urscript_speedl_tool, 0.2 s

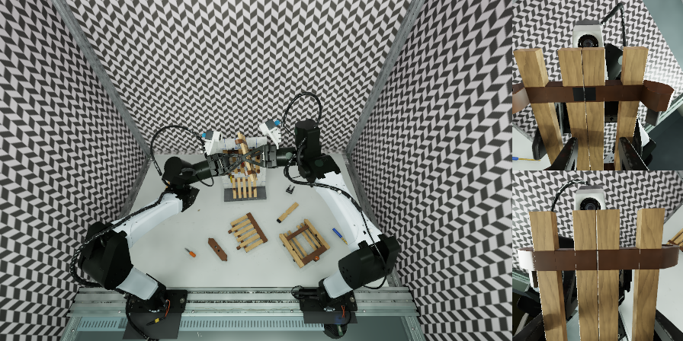R -30 468 432, -99 13 7, 15 77 62, 71. L -50 463 430, 95 -30 12, -16 -76 -63, 32. Camera 887, -1 77 63, 100 1 0

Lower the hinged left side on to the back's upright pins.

speedl(in_tool([-0.001, -0.005, 0.000, -0.02, 0.03, 0.00]), a=5) # right
rq_move(173) # right
speedl(in_tool([0.004, 0.001, 0.028, -0.02, -0.05, 0.00]), a=5) # left
rq_move(166) # left
